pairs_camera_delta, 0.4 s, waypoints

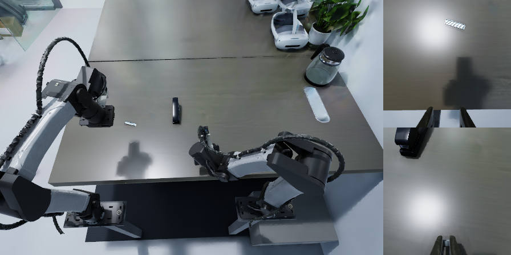R 40 79 888, -21 -32 92, 97 -18 16, 9. L -298 -14 750, -1 28 96, 100 -2 2, 28. Camera 833, 1 -52 -85

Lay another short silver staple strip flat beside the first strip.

R: position x=+22 y=+18 z=-6 rotation rx=-18.0 ry=+8.4 rz=+4.1 grip=-5 | L: position x=+0 y=+0 z=+0 grip=-1
